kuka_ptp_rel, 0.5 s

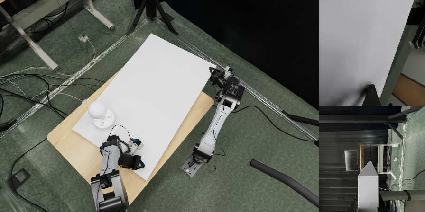R joints -75 158 83 74 -59 89, 279 -720 -10, 96 -28 -1, -1 0 -100, 20. L joints -32 123 75 -67 37 36, 185 -7 12, -61 -33 -73, -62 -38 69, 0. Camera 56 8 1042, 26 -28 -92, -74 -67 0

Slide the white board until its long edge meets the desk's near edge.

R: PTP_REL {A1 -0.28, A2 -0.36, A3 -1.18, A4 1.02, A5 -0.11, A6 0.20}
R: GRIP(0.0)
L: PTP_REL {A1 0.39, A2 -0.43, A3 -0.78, A4 0.13, A5 -0.12, A6 0.66}
